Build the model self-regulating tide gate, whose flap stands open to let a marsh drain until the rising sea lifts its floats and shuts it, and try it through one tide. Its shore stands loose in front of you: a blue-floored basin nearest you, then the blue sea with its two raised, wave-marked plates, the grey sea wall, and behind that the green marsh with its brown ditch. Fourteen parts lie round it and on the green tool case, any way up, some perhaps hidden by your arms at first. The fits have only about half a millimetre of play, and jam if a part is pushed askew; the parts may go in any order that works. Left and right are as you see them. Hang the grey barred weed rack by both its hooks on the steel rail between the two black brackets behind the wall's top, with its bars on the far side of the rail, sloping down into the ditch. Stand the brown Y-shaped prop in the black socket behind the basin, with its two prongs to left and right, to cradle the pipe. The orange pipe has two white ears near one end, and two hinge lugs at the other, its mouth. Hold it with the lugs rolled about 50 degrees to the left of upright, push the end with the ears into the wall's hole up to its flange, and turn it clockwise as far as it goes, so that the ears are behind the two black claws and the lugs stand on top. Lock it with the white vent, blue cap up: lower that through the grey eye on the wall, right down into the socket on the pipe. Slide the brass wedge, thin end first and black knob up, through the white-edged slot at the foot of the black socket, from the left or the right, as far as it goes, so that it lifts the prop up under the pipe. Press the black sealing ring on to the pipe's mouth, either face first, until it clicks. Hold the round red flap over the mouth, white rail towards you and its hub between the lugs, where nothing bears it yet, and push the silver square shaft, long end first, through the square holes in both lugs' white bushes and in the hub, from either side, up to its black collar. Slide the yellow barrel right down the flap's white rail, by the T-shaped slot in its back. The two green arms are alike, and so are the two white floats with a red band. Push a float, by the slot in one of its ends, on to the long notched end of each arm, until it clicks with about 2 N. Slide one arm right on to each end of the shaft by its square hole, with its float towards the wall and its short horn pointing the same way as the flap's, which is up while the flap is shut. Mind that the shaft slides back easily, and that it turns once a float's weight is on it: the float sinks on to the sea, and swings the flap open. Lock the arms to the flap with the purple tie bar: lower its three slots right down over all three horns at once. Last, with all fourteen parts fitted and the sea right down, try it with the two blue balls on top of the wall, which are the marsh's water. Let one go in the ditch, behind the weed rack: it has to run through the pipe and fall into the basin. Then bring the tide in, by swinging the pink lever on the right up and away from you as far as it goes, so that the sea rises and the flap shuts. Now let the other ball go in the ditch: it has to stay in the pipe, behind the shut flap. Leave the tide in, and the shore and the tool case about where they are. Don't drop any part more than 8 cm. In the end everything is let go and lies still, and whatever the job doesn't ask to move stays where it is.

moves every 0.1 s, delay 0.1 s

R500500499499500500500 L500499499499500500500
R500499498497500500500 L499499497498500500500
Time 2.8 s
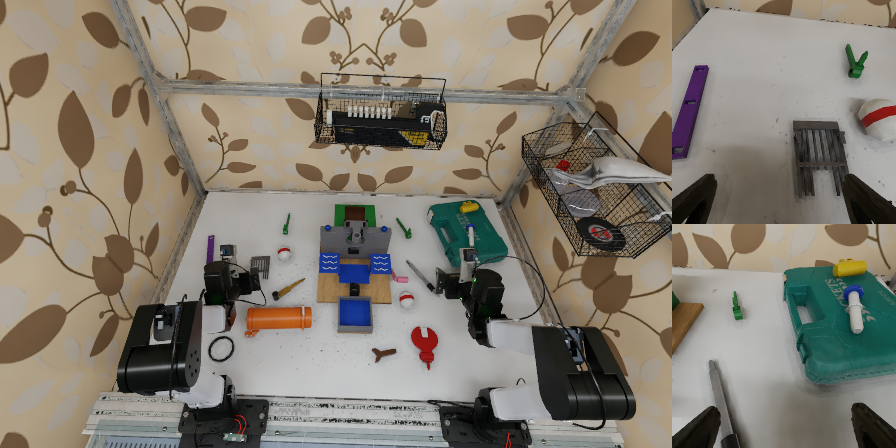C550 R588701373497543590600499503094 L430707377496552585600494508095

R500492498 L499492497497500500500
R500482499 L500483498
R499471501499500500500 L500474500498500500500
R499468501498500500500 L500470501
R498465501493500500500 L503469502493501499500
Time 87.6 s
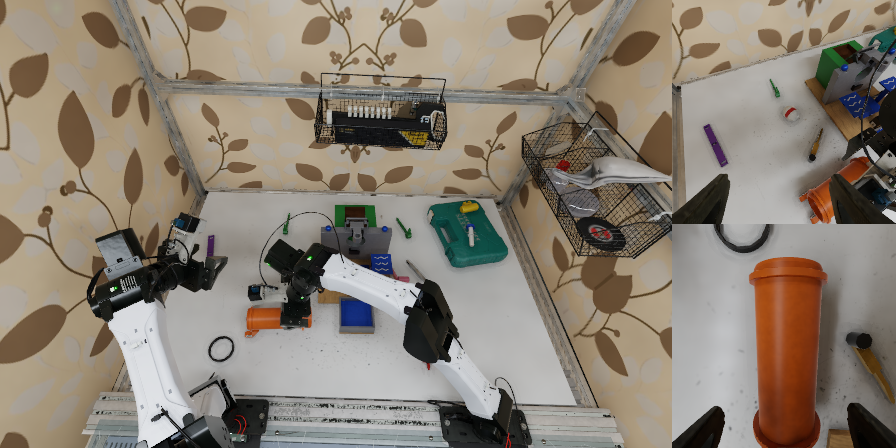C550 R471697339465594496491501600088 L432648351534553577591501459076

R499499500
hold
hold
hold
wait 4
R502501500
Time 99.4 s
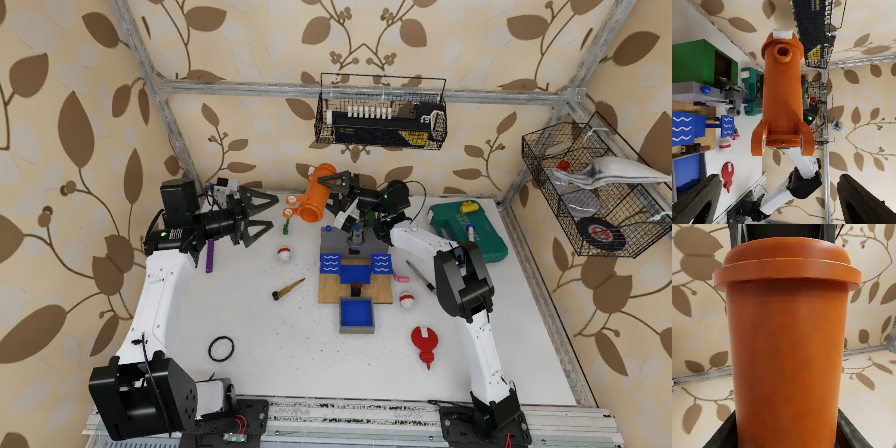C550 R489640395404473500527404500056 L466634370584523549527404500087

hold
R500502500 L500500502500498500500
L501500504
L506500507501497500500
L509501508501496500500
L513503510501496500500
L515507511500496500500
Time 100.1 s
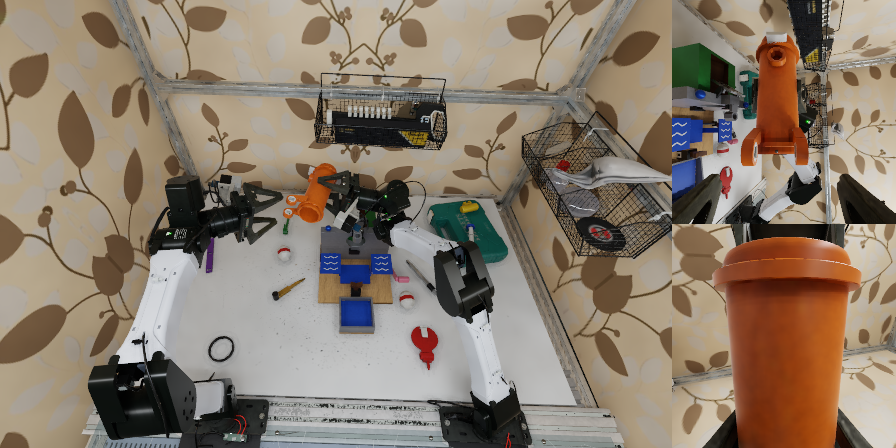C550 R489640395404474500526404500056 L469633372583522551527404498087

L516508513500497500500
L516510515500497500500
L517512518499497500500
L518514518498497499500
L517514516
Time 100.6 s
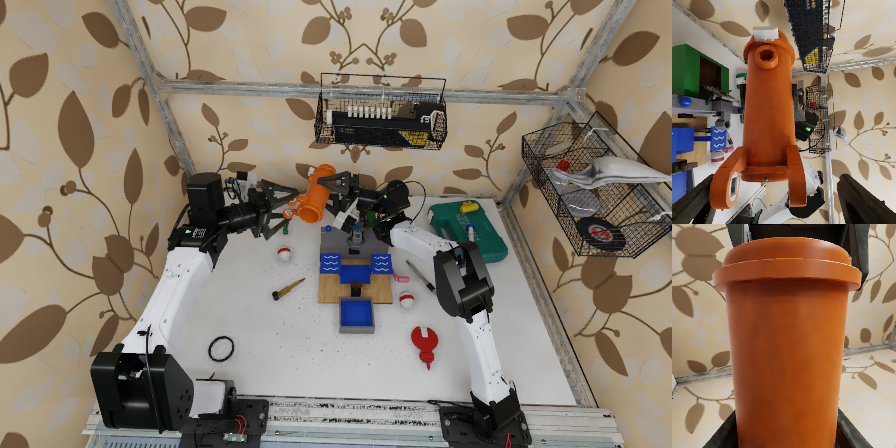C550 R489640395403474500526403501056 L477634376583522552527404498087

L514512513499498500500
L509511510
L505510507499499500500
L501507504
L500506502
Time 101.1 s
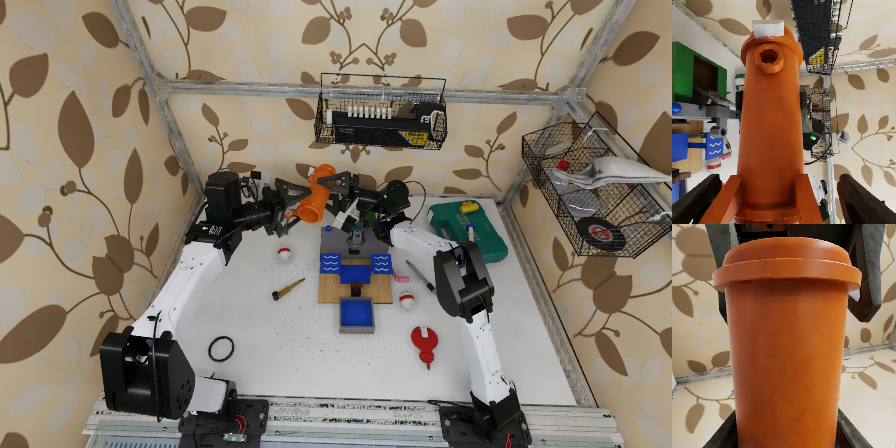C550 R489640395403474500526403501056 L483637379583523552527404499087

L500506501
L499506501
L500507501
L499507501
L499507501
L499506500
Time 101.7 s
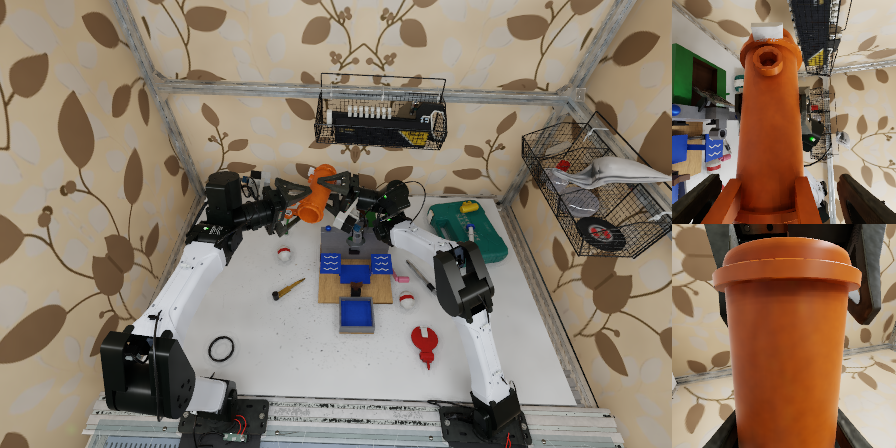C550 R489640395403474500526403501056 L483637380582522552527404498087

L499504500
L500502500
hold
hold
hold
L500500500500500500460
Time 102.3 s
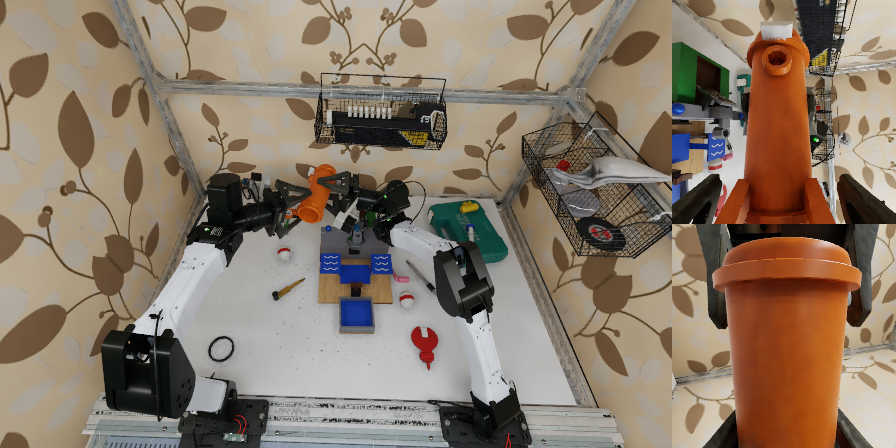C550 R489640395403474500526403501056 L483639380582523552527404499087

L500500500500500500460
L500500500500500500460
L500498500500500500460
L500499500500500500460
L500499500500500500460
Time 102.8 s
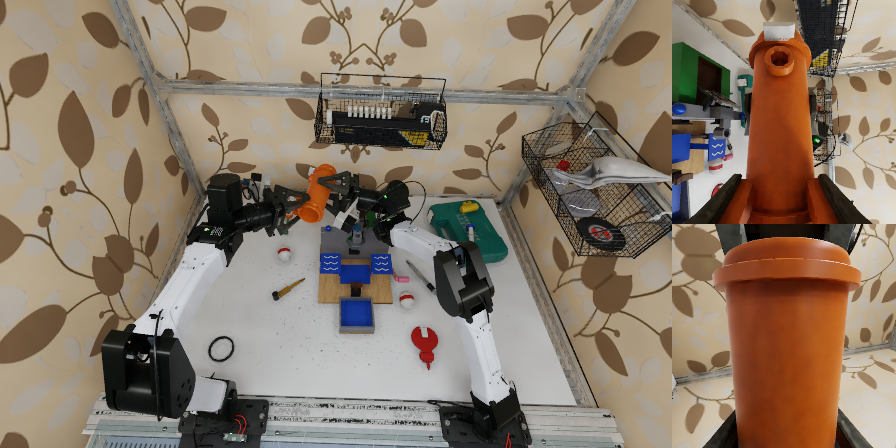C550 R489640395403474500526404501056 L483639380582523552527404500056

hold
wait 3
R500500500500500500514
R500500500500500500505
hold
L500495499
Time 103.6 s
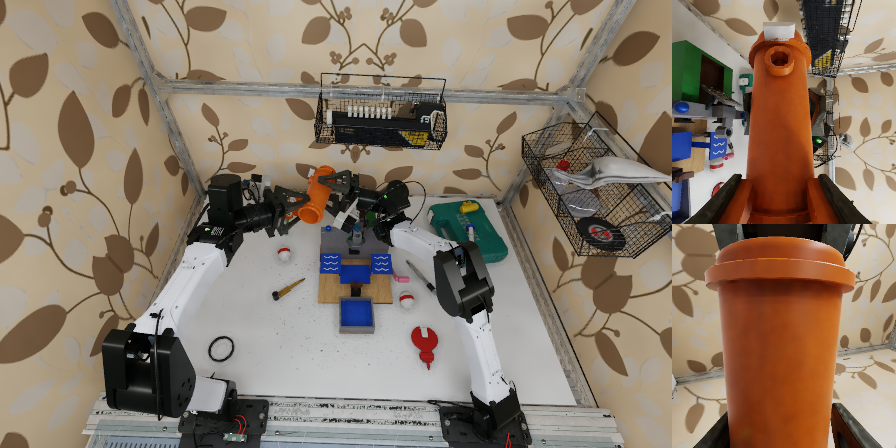C550 R489641395403474500526403501063 L483640380582524552527404501056

L500496499
L500496499
L500496499
R500499499501500501512 L500496499
R500498499501500501512 L500496499
R500499500500500500507 L500496500
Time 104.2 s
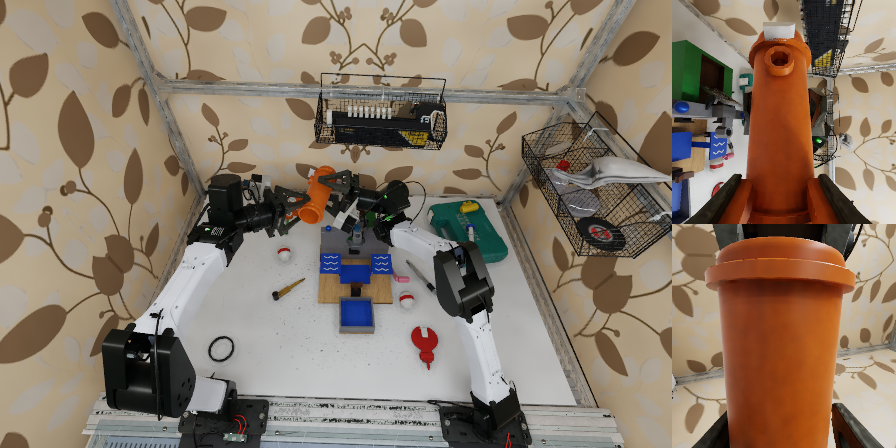C550 R489640395404474500526404501069 L483640380582524552527404502056

L500495500
L500495500
L500495500
R500501500 L500495500
R502501500499499500500 L500495500
R508502499 L501495500
R513503498 L501495500
R520506498 L500495500
R527506499 L500496500
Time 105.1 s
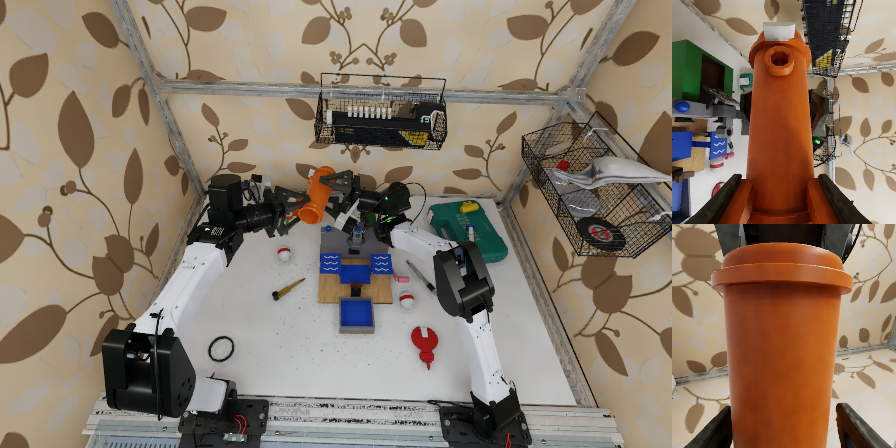C550 R490642395404473500527404502072 L483640380582524552527404502056

R532499500498500499500 L500496500
R535493500495501497500 L500496499
R540485497486502494500 L500497499
R544481495478504492500
R550484484467506489500 L496499495497496501490
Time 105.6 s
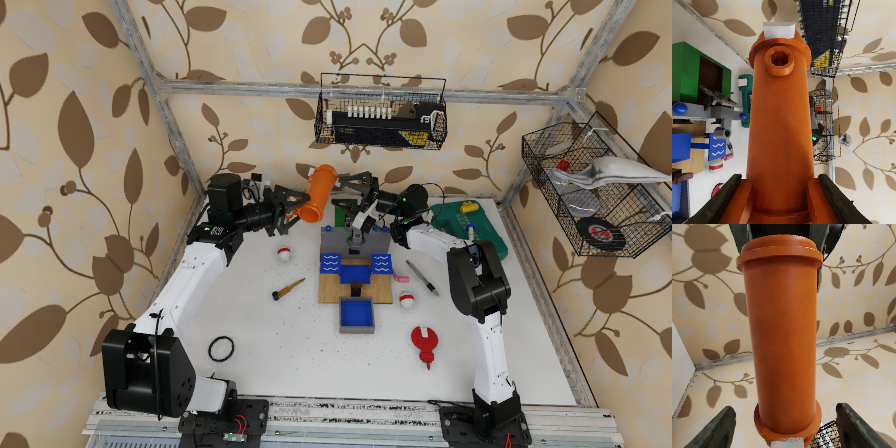C550 R503643397403477507523403510072 L483639380582524552527404501056

R553491475459507487500 L492499492494492501490
R555505461453507487500 L495505476489487503490
R556516454450508488500 L499512463485485504490
R554531448448509490500 L511530453483488505490
R553539446447510491500 L517549451481490506490
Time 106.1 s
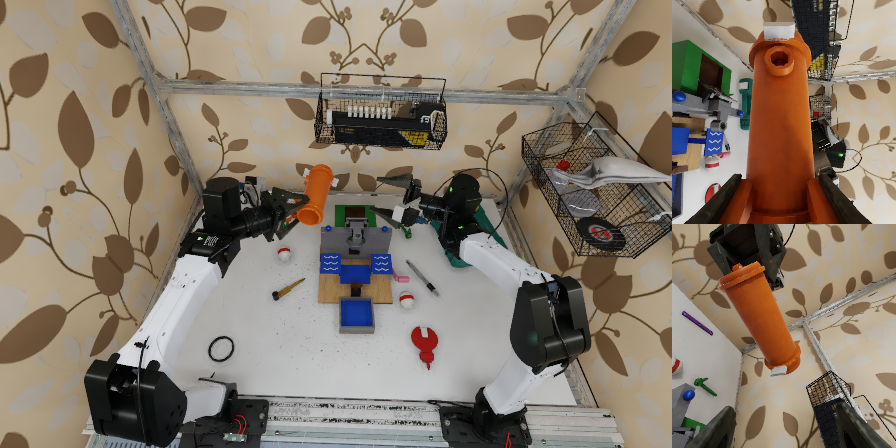C550 R527635383403496526516414548072 L483634371577525559529404504056

R551545443448511493500 L517562461480492508490
R550547442450513495500 L514562471482493509490
R550550442451516497500 L510553480486493509490
R550550443452517499500 L508545484490493509490
R552549450455521502500 L507539486493494508490
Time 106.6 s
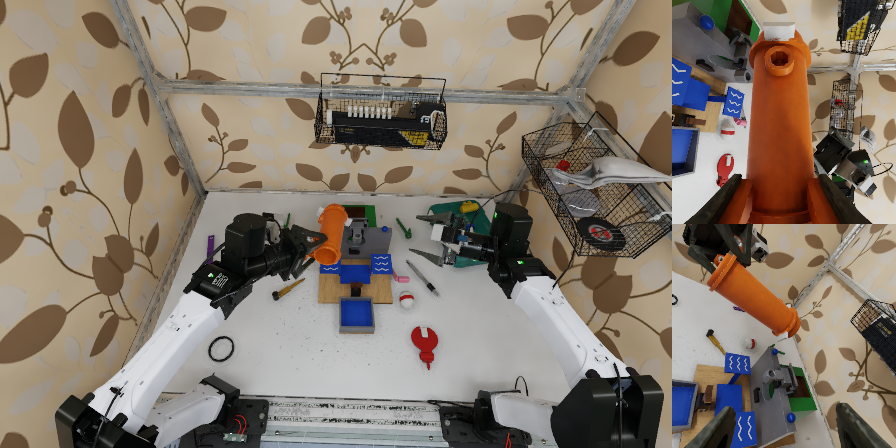C550 R549645360411520541526448581072 L493647354574538556536408516056

R553548456458524505500 L507535487495494507490
R555547469463527507500 L506534489497494507490
R556542481469528509500 L507531491498495507490
R557537494476527510500 L507527495500495506490
R557533501481526510500 L507524497501495505490
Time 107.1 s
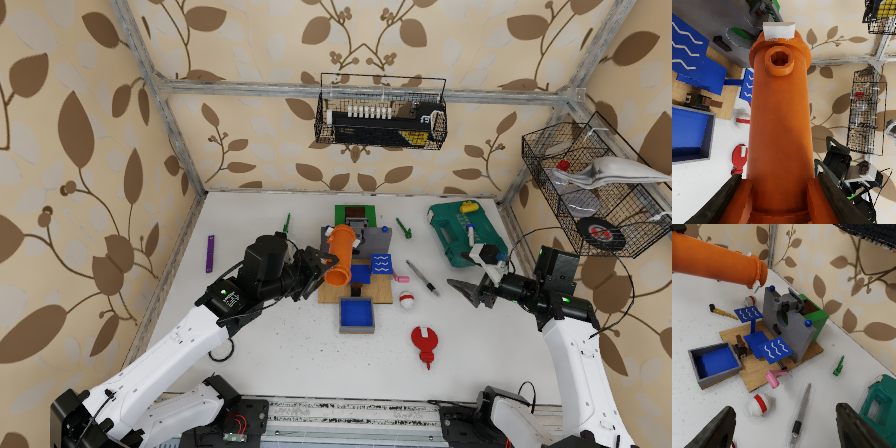C550 R574659348430537562560484578072 L499655346571545554542411518056

R544525503487519508500 L507522497503495504490
R531520503491513507500 L507521498503495504490
R513513501494506506500 L507520499504494504490
R504508499496502505500 L507519500504494504490
R499504499498500504500 L508520501505494504490
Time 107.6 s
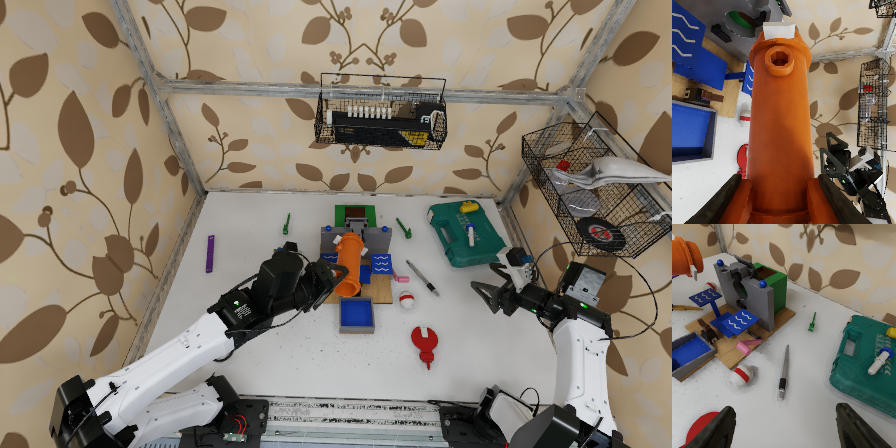C550 R590667348445542572578497562072 L504659342570544556545412513056

R499504499498499504500 L508522502505494504490
R499504499498499504500 L508524503505494504490
R498504499498499504500 L507525504505493504490
R497502499499499504500 L506525505505493504490
R497501499500499503500 L506525505505493504490
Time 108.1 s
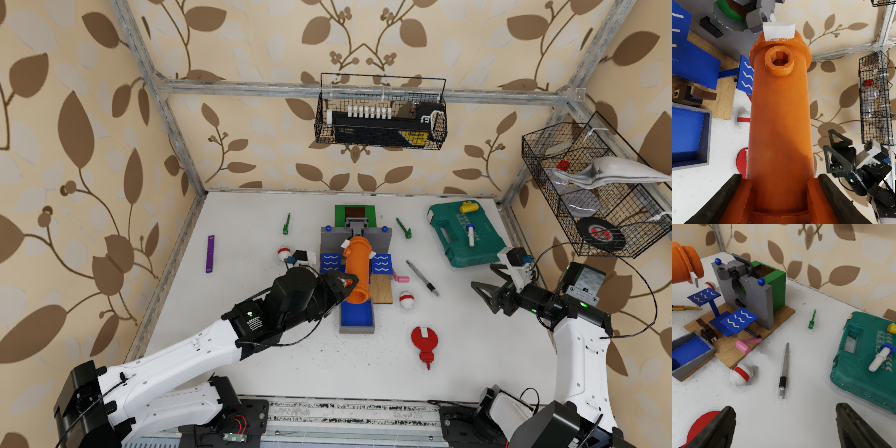C550 R590668348445543572579498561072 L509663340569541560546412507056

R497499499500499503500 L505525506505493504490
R498498500 L504526506505494505490
R499498500 L501527507505494505490
L500527506505494505490
L498527506505494506490
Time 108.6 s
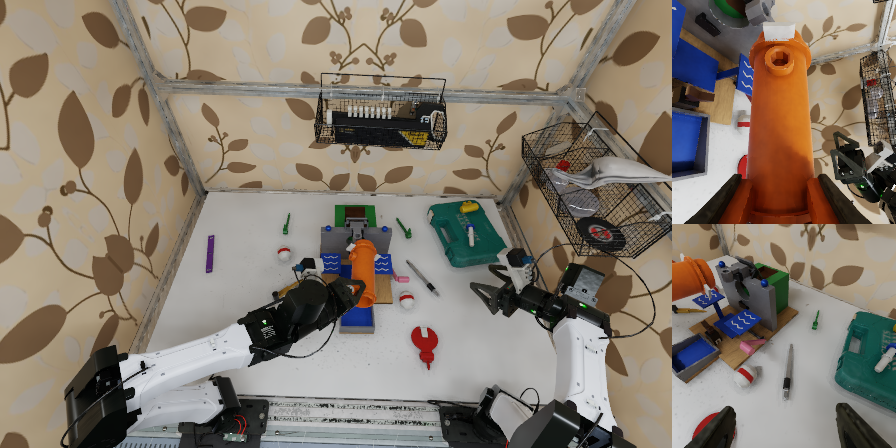C550 R589668348443541571578501562072 L513668340567538564547412503056

L498527506505494506490
L496526506505495506490
L494527506504495507490
L493527506504495507490
L493527506504495507490
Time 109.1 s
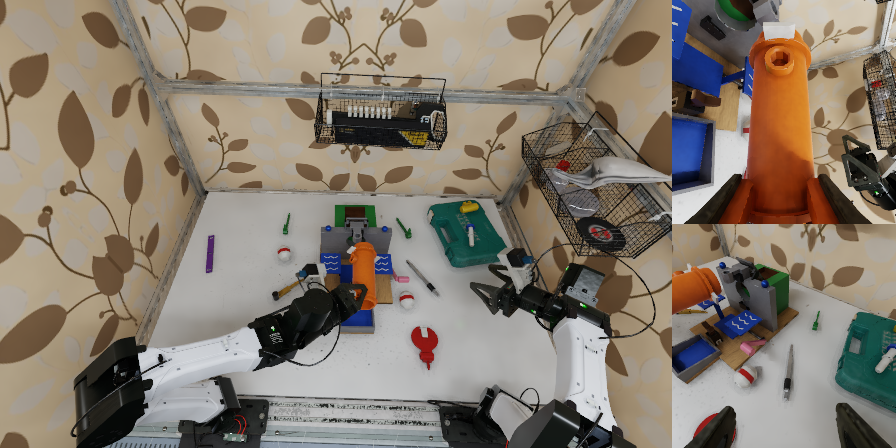C550 R589668348443541571578501562072 L514673340565536567548412500056

L492529505503495507490
L491529505502495508490
L491527504502496508490
L491525503501496507490
L491522502501497507490
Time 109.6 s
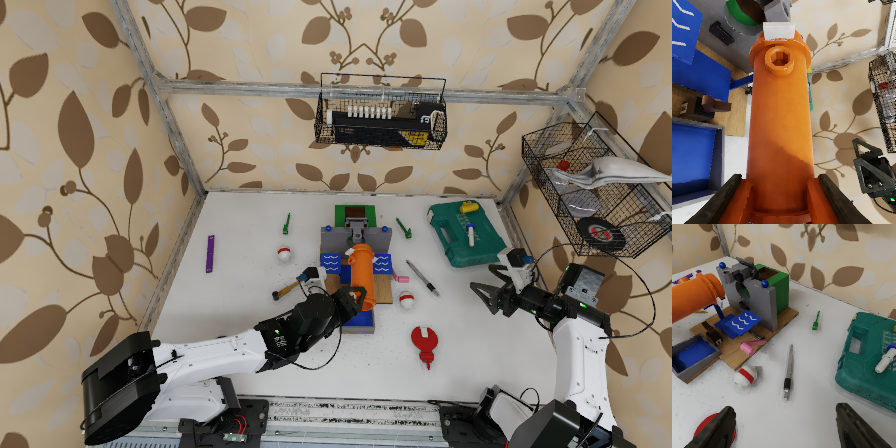C550 R589668348443541571578501562072 L514677341563535569550414499056

L492520502500497507490
L492519502500497507490
L492519501500497507490
L492519501500497506490
L493518501499497506490
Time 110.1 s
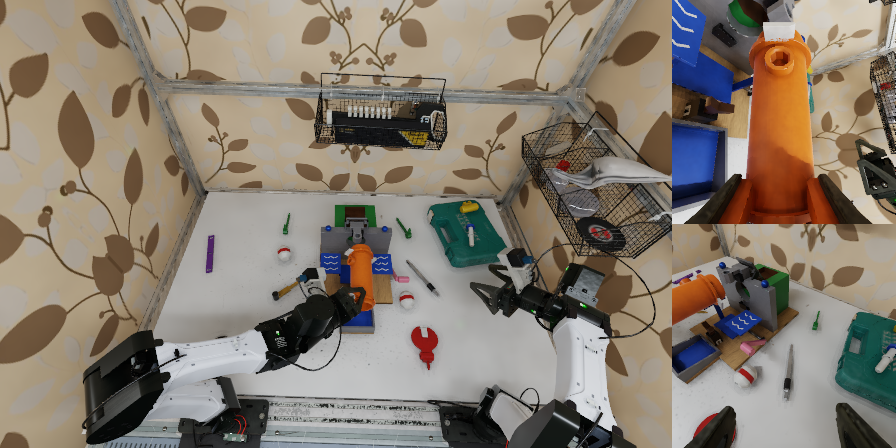C550 R589668348443541571578501562072 L513679342561536570552414499056

L495512501499498504490
L498504501
L498502500
L499502499
L499502499
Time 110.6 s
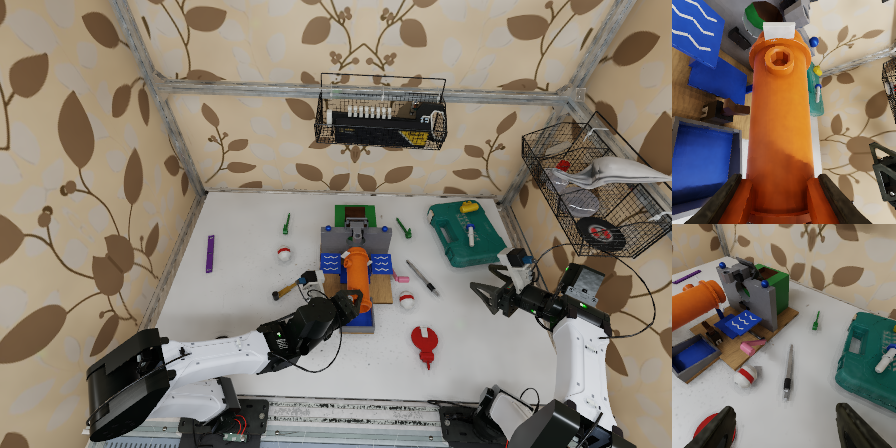C550 R589668348443541571578501562072 L512682342559538572555416500056

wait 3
L500501501
L499501502501500499490
L500504503
L502507503
L504508504
L505507504501501497490
L504506506501501497490
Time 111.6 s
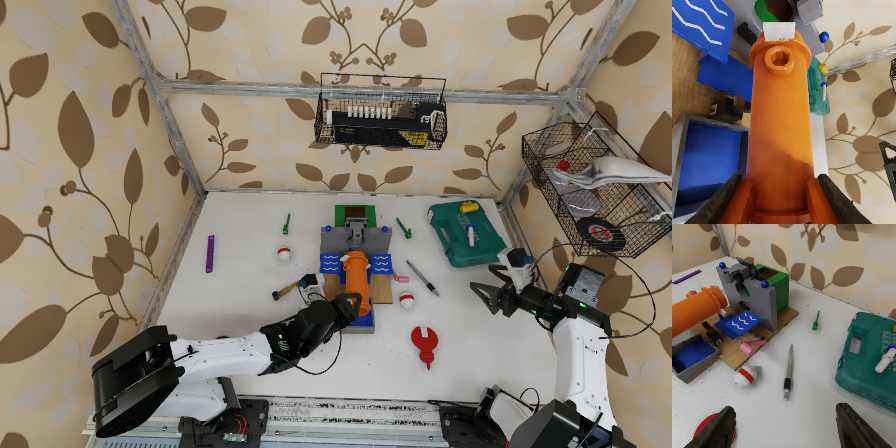C550 R589668348443541571578501562072 L512687342558540571557418500056

L504505508501501497490
L503503511501501497490
L503502513501502497490
L503499514501502497490
L504497515502502497490
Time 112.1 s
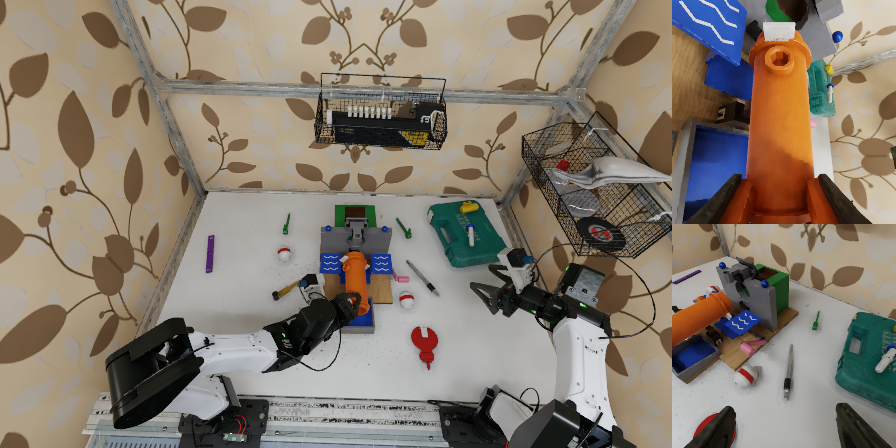C550 R589668348443541571578501562072 L511691345557541571557418501056

L505494515502502497490
L505494517502502498490
L504493518
L504493519
L504493518
